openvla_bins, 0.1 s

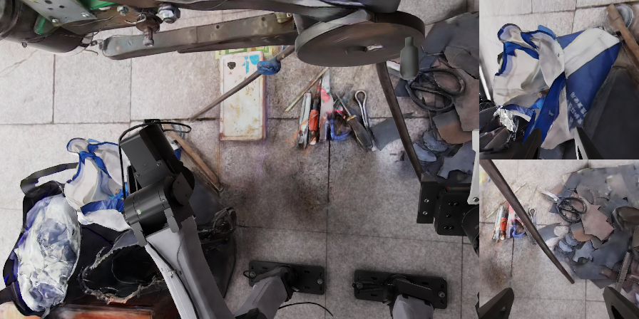R 326 29 470, 24 -48 84, 96 -2 -28, 92. L -193 41 662, -51 2 86, 86 -8 51, 35. Camera 855, -30 -1 -96

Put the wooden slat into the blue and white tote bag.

128 128 128 128 128 128 255 138 122 139 138 141 117 99
